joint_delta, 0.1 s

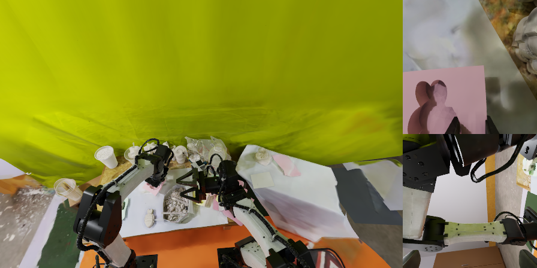R joints 17 65 32 23 -73 88, 209 1 258, 0 100 -5, -13 -5 -99, 91. L joints -21 102 73 -52 -14 -80, 342 136 77, 22 17 -96, 85 -52 10, 23. Camera -55 -58 862, 65 -4 -76, -7 -100 -1

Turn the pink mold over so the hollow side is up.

R498486491518492514501 L480574523491389468495
